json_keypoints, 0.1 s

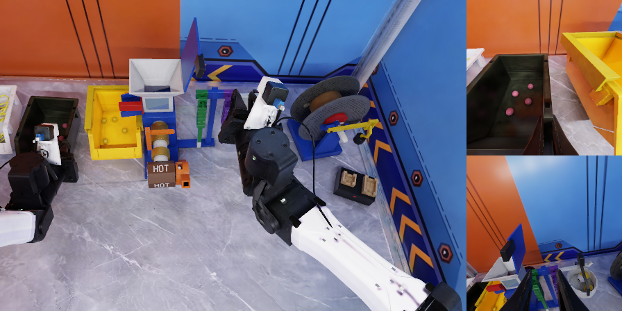R 427 -126 342, 100 4 -2, 3 -97 -25, 31. L 483 269 72, 93 -9 -36, -9 -100 2, 11. Camera 6 2 847, 50 -16 -85, -9 -99 14
{"right": {"points": [306.8, -130.8, 344.2, 425.9, -101.7, 348.0, 427.4, -150.8, 335.2]}, "left": {"points": [371.3, 279.4, 114.8, 481.5, 253.8, 72.0, 484.1, 284.2, 71.4]}}

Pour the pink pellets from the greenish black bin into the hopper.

{"right": {"points": [306.8, -130.7, 344.6, 425.9, -101.4, 348.2, 427.4, -151.2, 335.2]}, "left": {"points": [369.6, 279.8, 182.0, 480.9, 259.6, 140.7, 482.6, 279.5, 140.4]}}
